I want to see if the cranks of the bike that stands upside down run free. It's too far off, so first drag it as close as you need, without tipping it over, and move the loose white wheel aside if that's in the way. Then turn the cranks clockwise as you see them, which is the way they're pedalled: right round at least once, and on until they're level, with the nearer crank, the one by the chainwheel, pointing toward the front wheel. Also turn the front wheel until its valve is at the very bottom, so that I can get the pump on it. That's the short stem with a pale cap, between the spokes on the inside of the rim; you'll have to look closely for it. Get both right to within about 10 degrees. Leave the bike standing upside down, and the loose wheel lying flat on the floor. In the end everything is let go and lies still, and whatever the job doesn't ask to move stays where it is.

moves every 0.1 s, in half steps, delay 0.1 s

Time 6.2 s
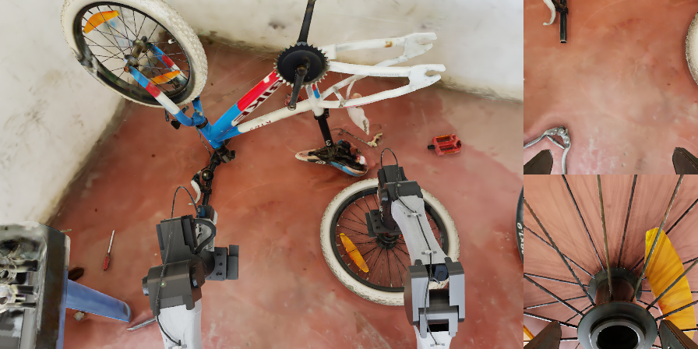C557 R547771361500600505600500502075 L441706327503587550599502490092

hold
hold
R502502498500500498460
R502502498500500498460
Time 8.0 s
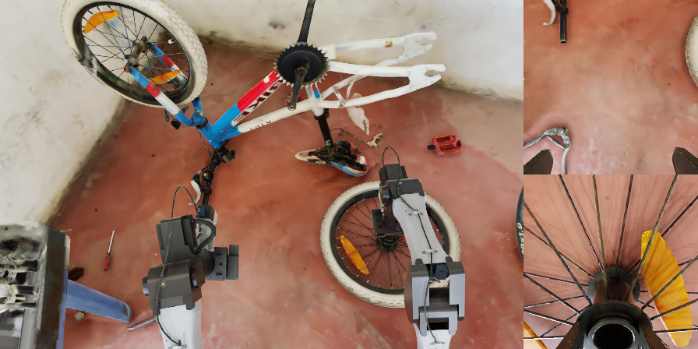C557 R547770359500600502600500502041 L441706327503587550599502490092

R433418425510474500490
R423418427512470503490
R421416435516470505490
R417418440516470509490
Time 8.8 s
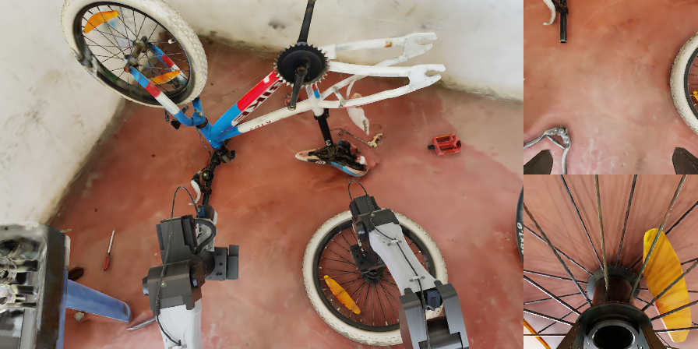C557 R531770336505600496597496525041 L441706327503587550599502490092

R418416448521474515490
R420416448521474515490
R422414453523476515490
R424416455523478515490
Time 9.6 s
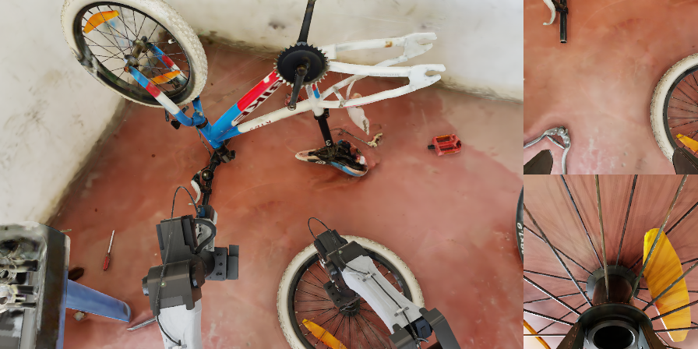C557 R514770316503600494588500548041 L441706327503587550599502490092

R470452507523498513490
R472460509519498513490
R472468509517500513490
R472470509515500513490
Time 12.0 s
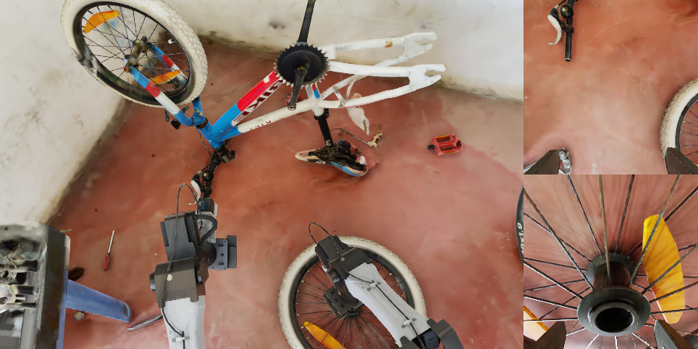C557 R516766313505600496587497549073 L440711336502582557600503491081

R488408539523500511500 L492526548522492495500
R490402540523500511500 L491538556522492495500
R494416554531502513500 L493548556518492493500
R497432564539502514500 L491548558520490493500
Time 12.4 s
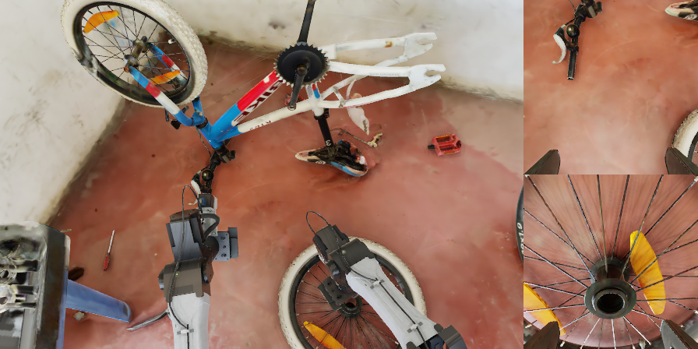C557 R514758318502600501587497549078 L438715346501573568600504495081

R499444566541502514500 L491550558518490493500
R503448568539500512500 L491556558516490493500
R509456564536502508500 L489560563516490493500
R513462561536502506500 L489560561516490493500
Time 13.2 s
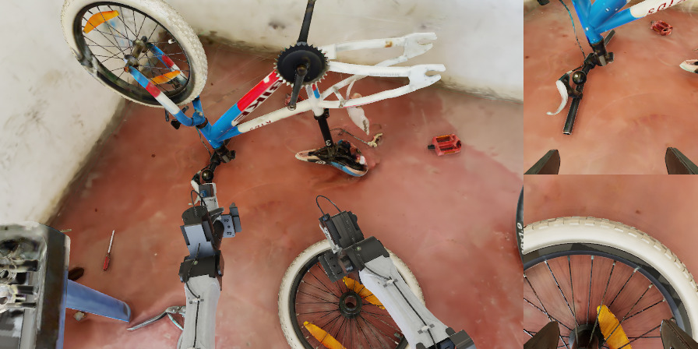C557 R513754340490593535589493545078 L435728370498549587600500503081

R513458559536502506500 L489566563514490493500
R513458559536502506500 L491564560514490493500
R513460559534504506500 L491568560514490493500
R513462559534504506500 L493566562516490495500
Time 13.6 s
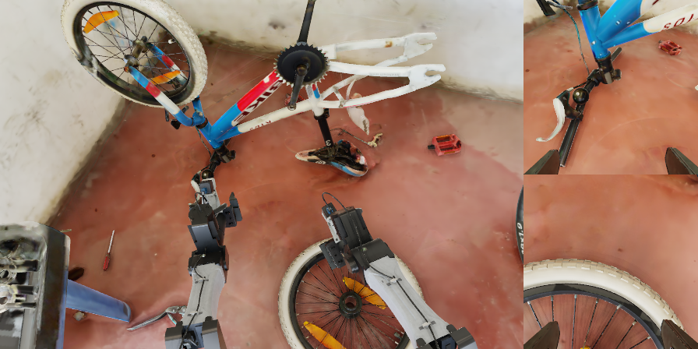C557 R513753351486585551590490542078 L432736382494536593600498507081

R511464558532504507500 L493566562516492495500
R511472558530504505500 L493568562514492495500
R511480560530502505500 L493562566516490495500
R511488560528502505500 L493546570520490495500
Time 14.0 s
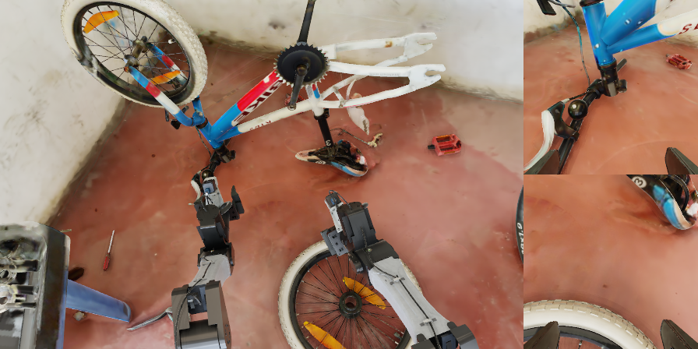C557 R514749362482572567592487538078 L430746393491526596599495511081

R511492558524502505500 L492532578524490495500
R507490558526502507500 L490526581528490495500
R505486558526502507500 L490530579526492495500
R505488566530502509500 L496522550516494495500
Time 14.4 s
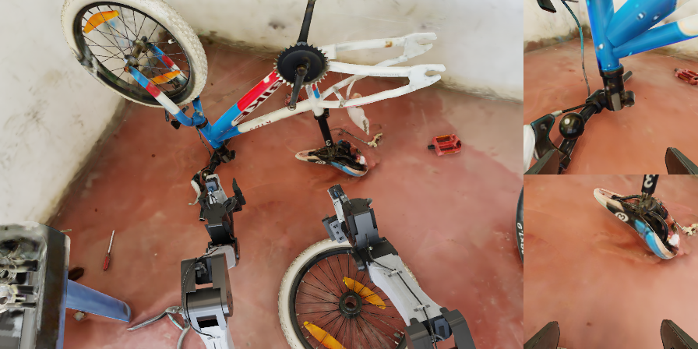C557 R515749373482559579593484533078 L429754405487512598599492514081

R505486576535502510500 L501508526508496498500
R504492552522502507500 L503484514508498500500
R504494554522502507500 L505478514508498500500
R501478570532502509500 L505484512
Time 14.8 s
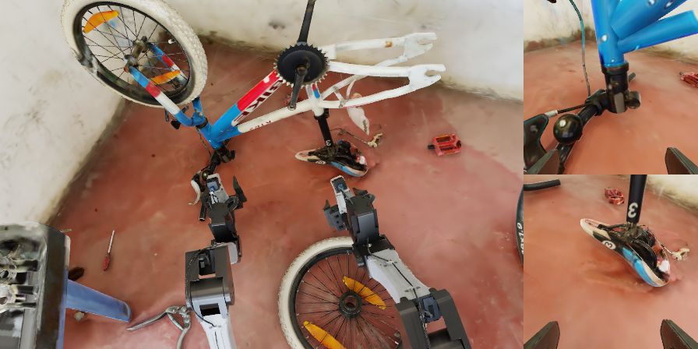C557 R516749384481544588594483529078 L428758408485510598598491516081

R503478558526502507500 L505486512
R505478560524502507500 L504490510
R501456568531500511500 L500498506
R499450572535500510500 L500504502
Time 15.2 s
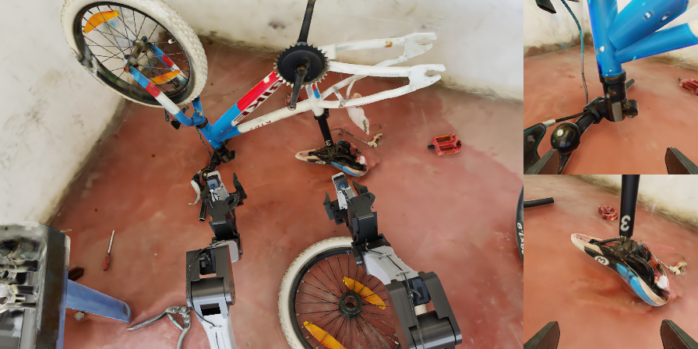C557 R517752392481531593595483525078 L428756409485507599598490516081

R500460550522500507500 L500504500
R498464540518500507500
R498454540520500507500
R498452544522500507500
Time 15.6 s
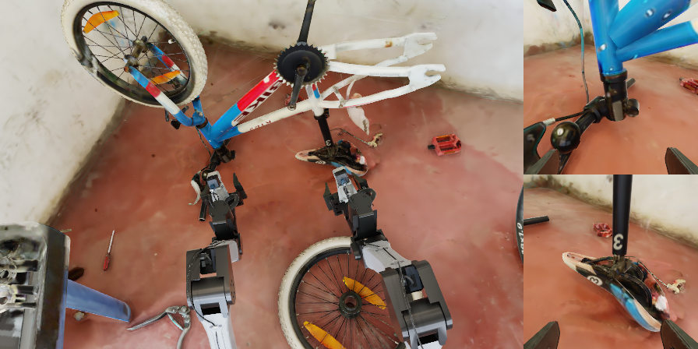C557 R517752399481521596596483523078 L428756409485508598598490516081

R500458538518500507500
R500460534516500507500
R499458532516500507500
R499456532518500507500
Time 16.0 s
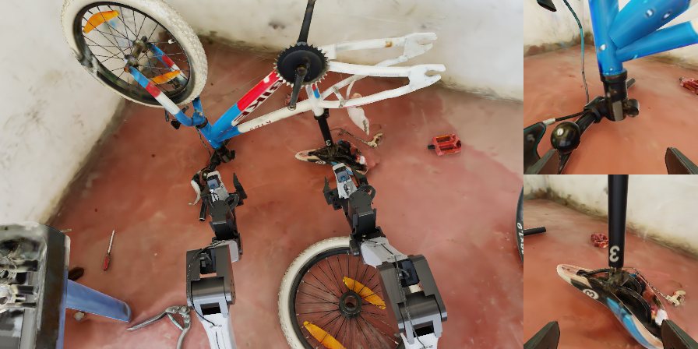C557 R517751403481515597596483522078 L428756409485508598598490516081

R501458532516500507500
R501462528514500507500
R499460522512500505500
R499458516510500506500
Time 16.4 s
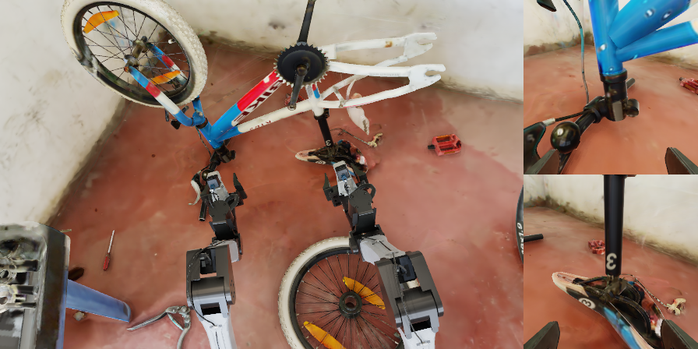C557 R518751406481510598596483521078 L428756409485508598598490516081

R499458514508500506500
R499456514510500506500
R499456514510500506500
R498466510506500506500
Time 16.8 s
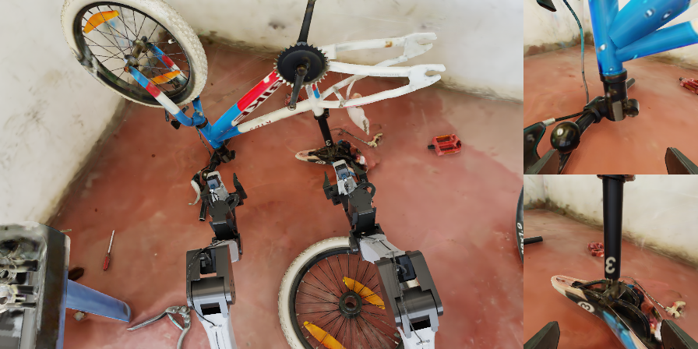C557 R517749407481508598596483520078 L428756409485508598598490516081

R500480506
R500488502
R500492502
R500496500
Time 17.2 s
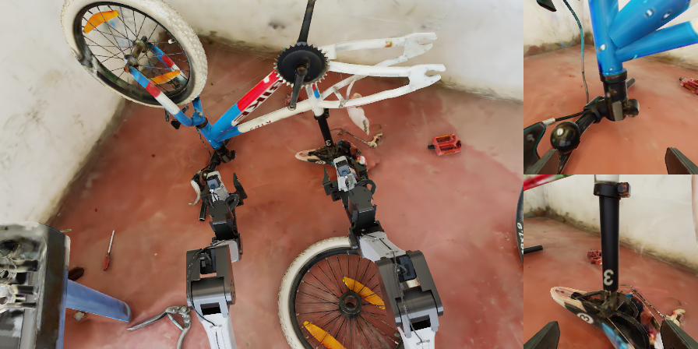C557 R517746408481506598597485520078 L428756409485508598598490516081

R500496500
hold
hold
R500496500
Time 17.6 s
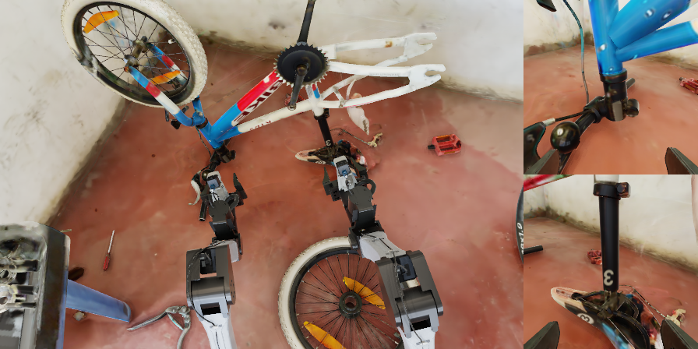C557 R517746408481506598597485520078 L428756409485508598598490516081

R500496500
R495498526 L497504530500502502500
R488500553 L493508560498502506500
R488506553 L493512558498500506500
R488532555498500496500 L491520560496500508500
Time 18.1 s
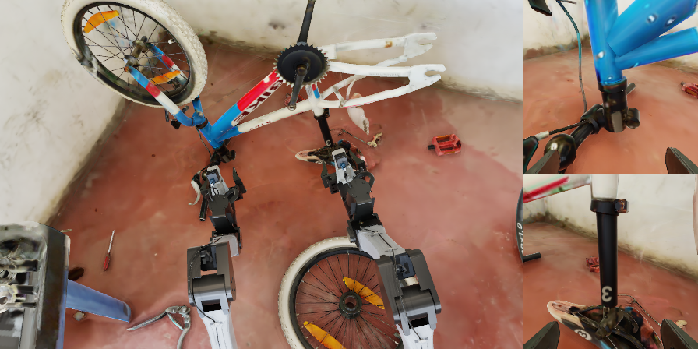C557 R516742413480503598597485520078 L428755415485506599598490516081

R487542563494500496500 L489522569494500510500
R488538553 L491518558496500510500
R488530553 L489516559496500510500
R487524559 L487516567496500508500
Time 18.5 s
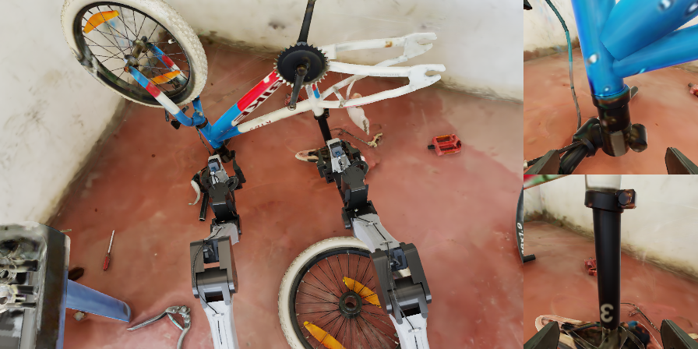C557 R514745423481505598597485520078 L427758426485507599598493516081

R488526553 L489516559498500508500
R490530539 L488516551498500506500
R491534530 L486516545496500506500
R493530526 L486514543
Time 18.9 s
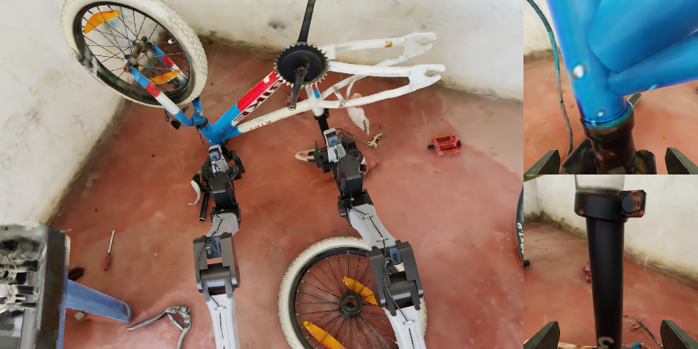C557 R513744431481505598597485520078 L426759436485507599599495516081

R493530522 L488512537
R495530518 L487512531
R496532510 L489514519
R496534510 L488510511498500500500
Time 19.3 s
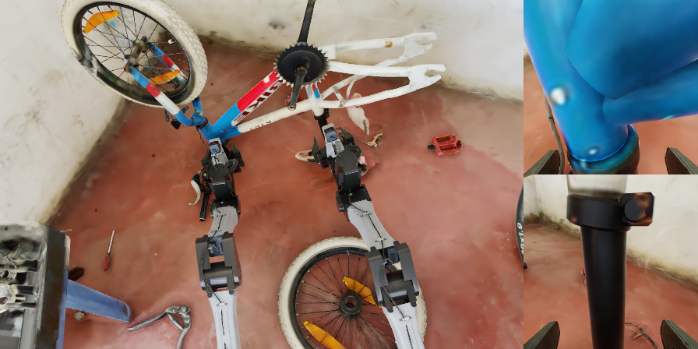C557 R512744435480504598597485520078 L425759442485506599599495516081

R497534512 L488506511498500496500
R495536514 L488500511498500494500
R495536514 L491500512498500492500
R497536514 L491500512498500490500
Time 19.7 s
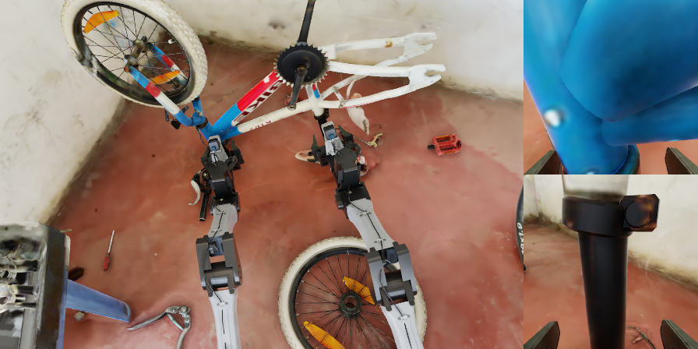C557 R511744437480504598597485520078 L425757444485507599599494516081

R496536510 L490504508498500492500
R496534506 L490512504498500494500
R498534502 L492516502
R498534502 L490520502
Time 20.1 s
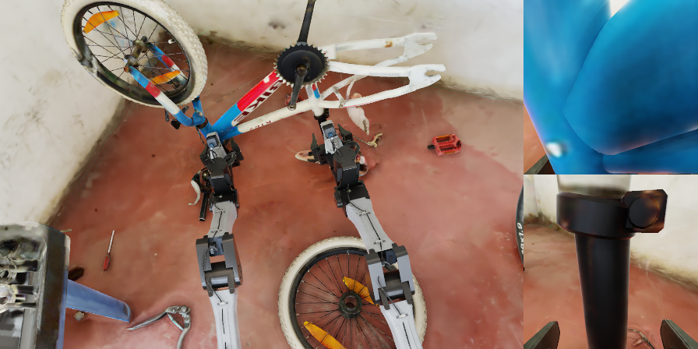C557 R511744438480504598597485520078 L425755445485506599598491516081

R498534502 L490520500
R498536502 L492518500
R498532502 L496514500
R498522500 L496508500
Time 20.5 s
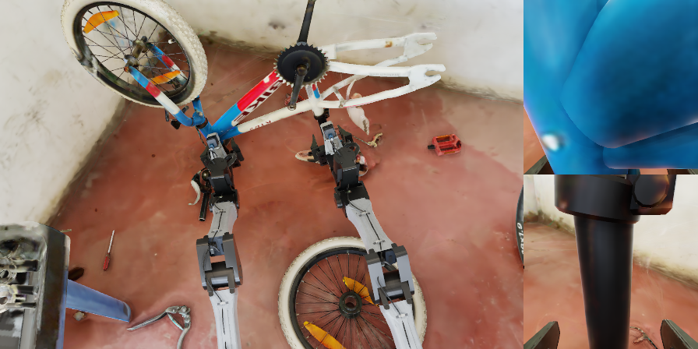C557 R511747438481505598597485520078 L425757445485508599598491516081

R498506500 L496502500
L494498500
R498496500 L494498500
R498496500 L494500500
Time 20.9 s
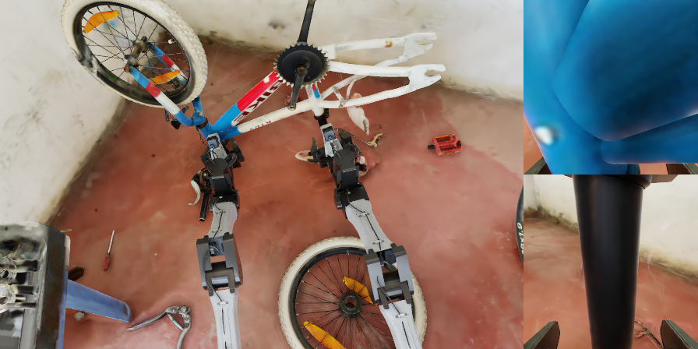C557 R511749438481507598597485520078 L425757445486508599598490515081

R498496500 L494502498
L496502498
hold
hold
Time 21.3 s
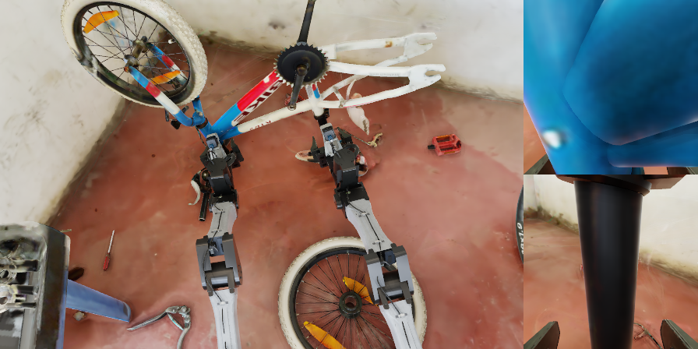C557 R511748438481506598597485520078 L425757445485508599598490515081

hold
R500500500500500500460 L500502500500500500460
R500500500500500500460 L500502500500500500460
R500500500500500500460 L500502500500500500460
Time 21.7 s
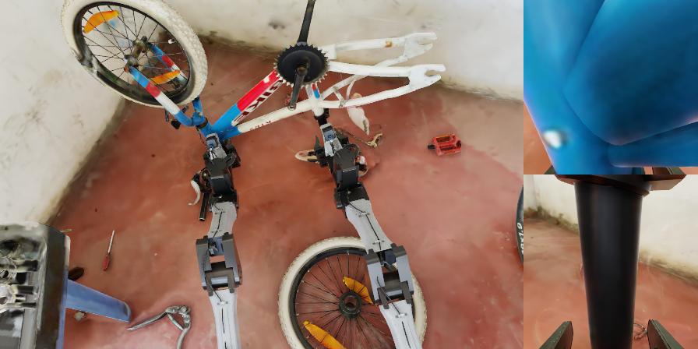C557 R511748438481506598597484520048 L424757445485508599598490516051

R500500500500500500462 L510500502500502500460
R500502500500500500473 L510498502500502506462
R500500500500500500475 L506498500498502510463
R500502500500500500475 L504498500498502510463
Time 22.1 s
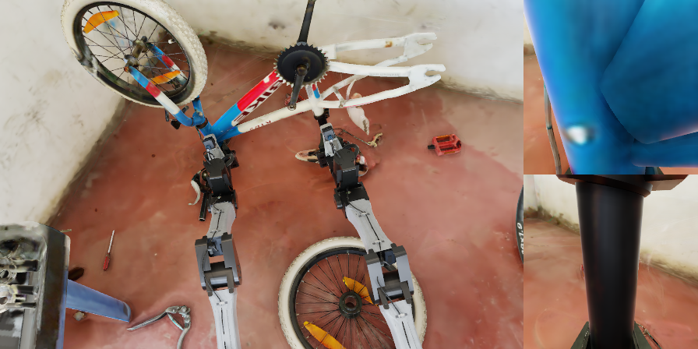C557 R511748438480506598597484520026 L423758445484508598598486517038

R500500500500500500475 L504498500498502510490
R500496498502500500490 L504488500500500510490
R500488498504500502490 L506476500502500510490
R500484498 L504466498504500510490
R500480496506498502490 L502456496504500510490
R502472496508498502490 L502444496506500510490
R500468496508498502490 L502434494508500510490
R500462494508498504490 L504424494511500512490
R502456494510498504490 L504414492511500512490
R502450492512498503490 L504404490513498511490
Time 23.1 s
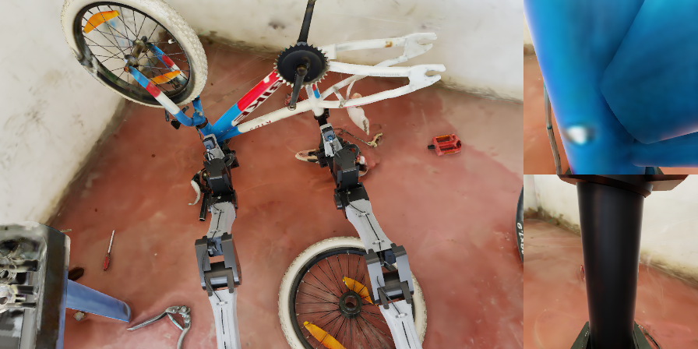C557 R511748438480505598597484520026 L423758445485508598598486517038

R502446492512498503490 L504392490515498511490
R502446490510498504490 L503394488515498511490
R502446490508498504490 L503394488515498511490
R504446490508500502490 L505394486515498511490
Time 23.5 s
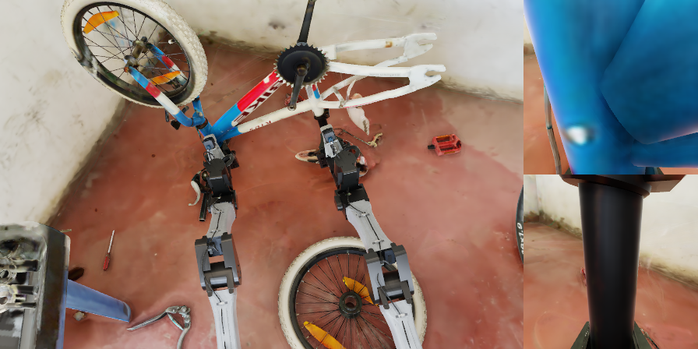C557 R511748438480503598597484521026 L423758445484509598598486517038

R503446488506500502490 L505394486515498511490
R503446488506500502490 L505394486515500511490
R503446488506500504490 L505394486515500511490
R503446488506500504490 L505394486515500511490
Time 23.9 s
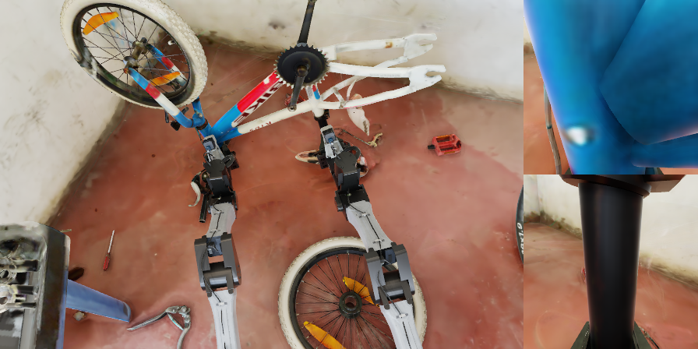C557 R511748438479503598596484521026 L423758444484509598597486517038

R503446488506500502490 L505394486517500511490
R503446486506500502490 L507394486517500511490
R505446486506500502490 L507394484517500511490
R503446486506498504490 L507394484515500511490
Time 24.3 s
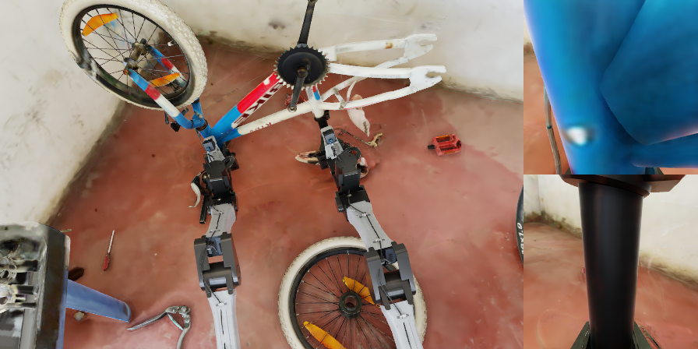C557 R511748437479503598596484521026 L423758443484509598597486517038

R503446486508500504490 L507394484515500511490
R505446484508500502490 L509394484515500511490
R505446484506500502490 L509394484517500511490
R505446484506500502490 L509394484517500513490
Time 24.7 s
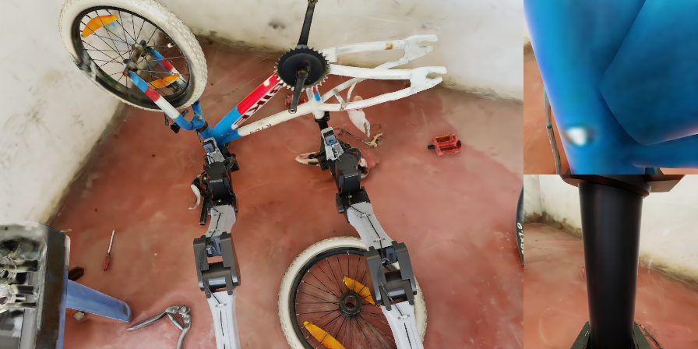C557 R511748436478502598596484522026 L423758441484510598597486518038

R505446484506500502490 L509394482517500513490
R507446484506500502490 L509394482517500513490
R507446486506500504490 L511394481515500511490
R507446486506500504490 L511394483515500511490
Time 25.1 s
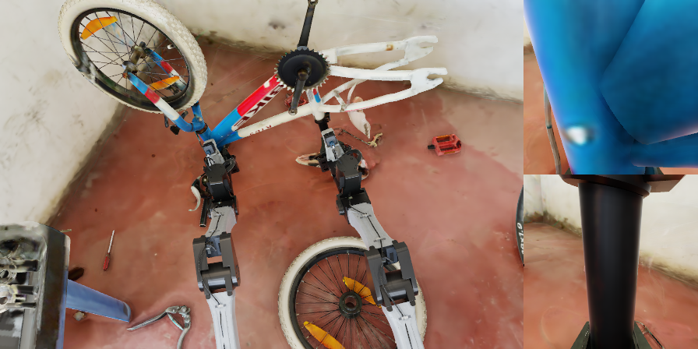C557 R511748435478503597596484522026 L423758440483509598597486518038

R507446484506500502490 L511392483515500511490
R509446484508500502490 L511392481517500513490
R509446484508500502490 L511392481517500513490
R509446484506500504490 L513394481517500511490
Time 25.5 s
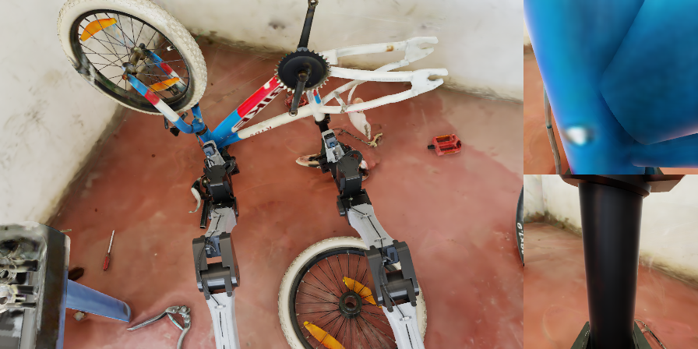C557 R511748434477503597596484523026 L423758438483509598597486519038

R509446484506502504490 L513392481517502511490
R509446484506502502490 L513394481515502511490
R511446483506502502490 L515392481515502511490
R511446483506502502490 L515392481517502511490
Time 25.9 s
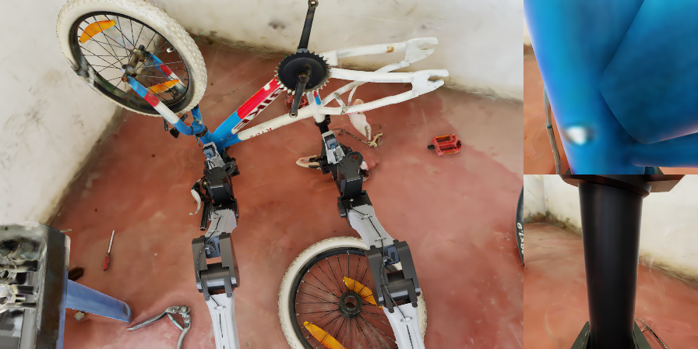C557 R511748432477503597596484523026 L423758437482509598597486519038

R511446483508502504490 L515392481517502511490
R511446483508502504490 L515392481517502511490
R513446483506502504490 L517392481515502511490
R513446483506502502490 L517392481515502511490
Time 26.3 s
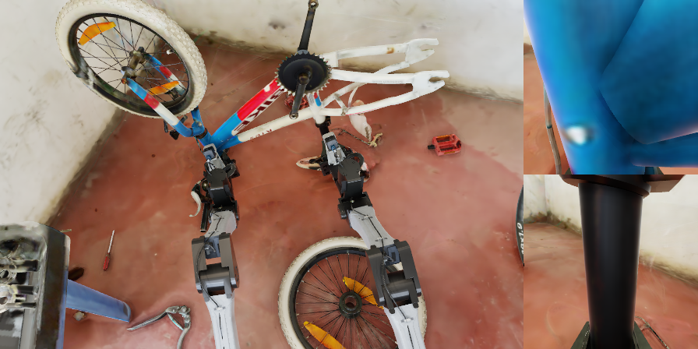C557 R511748431476502597596484524026 L424758435482509598597486520038

R513446483506502502490 L517392481517502511490
R513446481508504502490 L517392481517502513490
R515446481508504504490 L517392481517504513490
R515446481506504504490 L519392481517504511490
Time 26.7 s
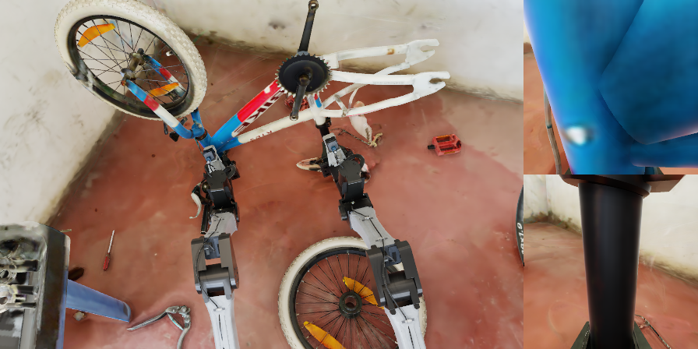C557 R511748430476503597596484524026 L424758434481510598597486520038

R515446483506504504490 L519392481517504511490
R515446485506504502490 L517392483517504511490
R515446487508504502490 L519392487517504511490
R514446489508504502490 L518392489517504511490
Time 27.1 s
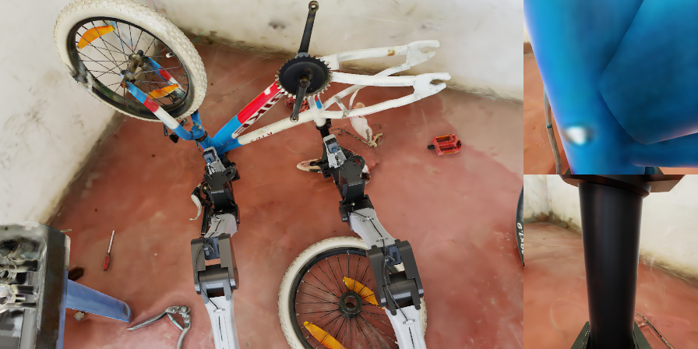C557 R512748429476503597596484524026 L424758432481510598597486520038

R514446489506504504490 L518392489517504511490
R514446489506504504490 L518392489517504511490
R514446489508504504490 L518392489517504511490
R516446489508504502490 L518392489517504511490
R516446489506504502490 L518392489517504511490
R515446487506504502490 L519392487517504511490
R515446485508504504490 L519392483517504511490
R517446483508504504490 L521392481517504513490
R517448481506504504490 L521392479517504513490
R517448481506504502490 L521392479517504511490
